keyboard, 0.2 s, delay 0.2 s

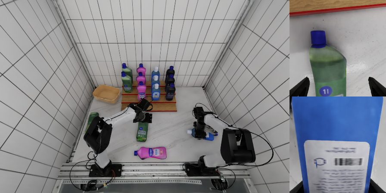R 393 843 347, 20 98 -3, -17 1 -99, 72. L -6 794 434, 20 94 27, 98 -17 -12, 91. Camera 889, 0 76 64, 100 1 0

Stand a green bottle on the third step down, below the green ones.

R> x15 L> a1 f1
